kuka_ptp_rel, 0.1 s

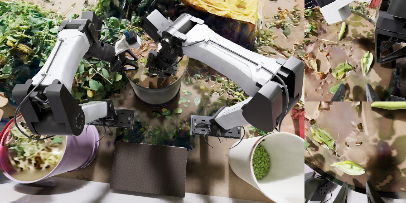R joints 50 89 74 -65 -19 56, 157 41 346, -14 34 -93, -10 -94 -33, 30. L joints 5 72 52 -71 48 77, 195 119 352, 5 -74 -67, -96 -23 19, 36. Camera -83 -1 923, 23 7 -97, 9 -99 -5

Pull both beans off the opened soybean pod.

R: PTP_REL {A1 0.82, A2 2.21, A3 3.02, A4 -2.57, A5 1.99, A6 0.13}
R: GRIP(31.0)
L: PTP_REL {A1 2.62, A2 -0.48, A3 1.05, A4 -0.58, A5 -1.80, A6 -1.45}
L: GRIP(35.8)
